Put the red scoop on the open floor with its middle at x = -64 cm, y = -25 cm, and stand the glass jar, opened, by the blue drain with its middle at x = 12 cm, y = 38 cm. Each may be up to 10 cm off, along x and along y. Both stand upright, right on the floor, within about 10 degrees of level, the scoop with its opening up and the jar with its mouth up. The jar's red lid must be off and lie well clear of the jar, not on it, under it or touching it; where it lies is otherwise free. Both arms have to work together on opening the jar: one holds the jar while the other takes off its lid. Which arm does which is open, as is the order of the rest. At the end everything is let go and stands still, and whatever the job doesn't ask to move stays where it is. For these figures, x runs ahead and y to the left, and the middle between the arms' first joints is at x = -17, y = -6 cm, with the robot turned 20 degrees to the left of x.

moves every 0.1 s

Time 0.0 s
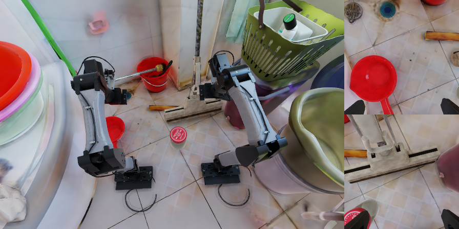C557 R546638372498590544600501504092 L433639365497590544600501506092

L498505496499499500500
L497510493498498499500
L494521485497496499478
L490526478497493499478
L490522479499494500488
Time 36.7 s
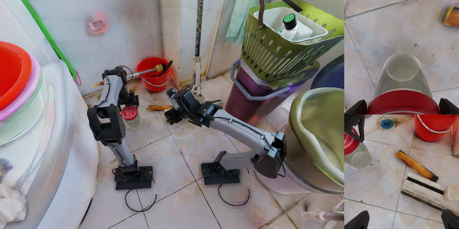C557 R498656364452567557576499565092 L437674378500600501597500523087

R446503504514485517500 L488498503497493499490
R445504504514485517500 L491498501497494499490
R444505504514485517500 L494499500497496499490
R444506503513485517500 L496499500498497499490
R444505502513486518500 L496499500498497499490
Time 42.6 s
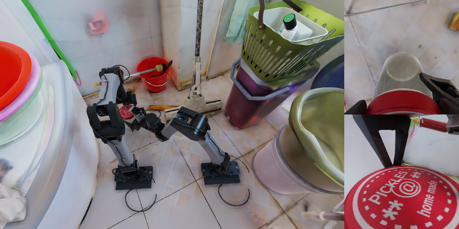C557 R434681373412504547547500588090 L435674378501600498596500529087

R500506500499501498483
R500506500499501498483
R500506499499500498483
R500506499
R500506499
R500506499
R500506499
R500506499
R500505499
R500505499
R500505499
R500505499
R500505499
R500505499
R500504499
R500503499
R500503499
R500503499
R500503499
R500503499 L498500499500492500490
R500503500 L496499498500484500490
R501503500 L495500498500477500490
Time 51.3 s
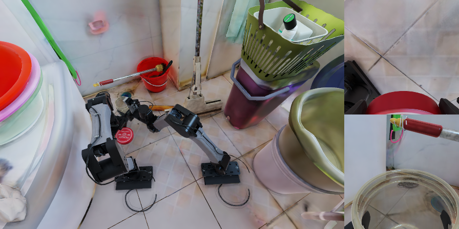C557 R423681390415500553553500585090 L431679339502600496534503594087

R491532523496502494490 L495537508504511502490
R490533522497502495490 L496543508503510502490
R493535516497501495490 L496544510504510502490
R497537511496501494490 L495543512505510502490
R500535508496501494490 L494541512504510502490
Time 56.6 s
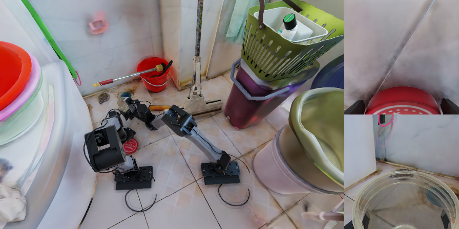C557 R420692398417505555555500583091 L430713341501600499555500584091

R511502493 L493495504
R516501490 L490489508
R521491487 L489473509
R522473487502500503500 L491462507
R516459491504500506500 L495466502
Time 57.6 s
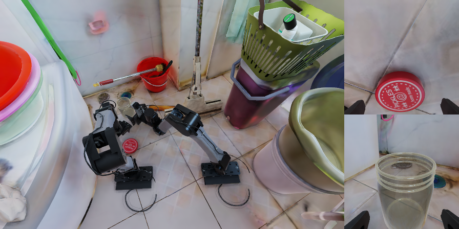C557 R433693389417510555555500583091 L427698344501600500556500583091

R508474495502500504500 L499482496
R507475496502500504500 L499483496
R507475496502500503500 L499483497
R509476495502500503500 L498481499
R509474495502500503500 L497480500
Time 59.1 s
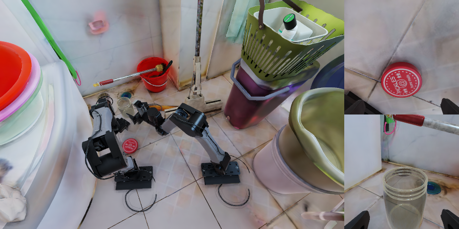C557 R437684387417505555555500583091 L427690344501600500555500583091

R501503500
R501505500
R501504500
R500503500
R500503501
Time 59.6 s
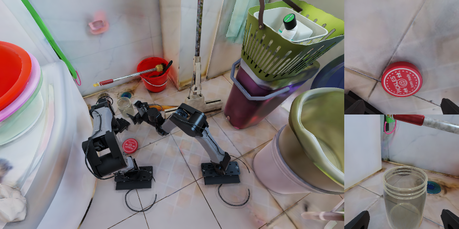C557 R437685387417505555555500583091 L427690344501600499555500583091

R500502501
R500502501
R500502501
R500502500
R500502501
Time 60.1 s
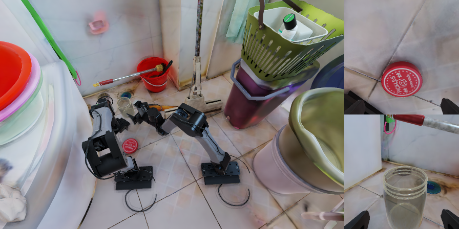C557 R437685387417505555555500583091 L427690344501600499555500583091

hold
hold
hold
hold
hold
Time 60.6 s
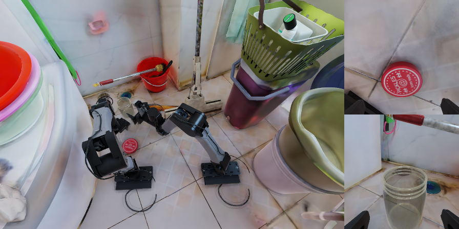C557 R437685387417505555555500583091 L427690344501600500555500583091

hold
hold
hold
hold
hold
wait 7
done
